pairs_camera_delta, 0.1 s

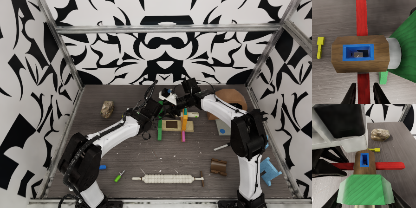R 28 26 893, -86 28 42, 5 -78 63, 64. L -38 91 891, 3 8 100, 100 8 -4, 25. Camera 882, 0 -63 -78

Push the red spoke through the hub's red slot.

R: position x=-2 y=+1 z=-1 rotation rx=+0.3 ry=+0.0 rz=-0.1 grip=-14 | L: position x=-1 y=-3 z=+0 rotation rx=+0.0 ry=+0.0 rz=-1.0
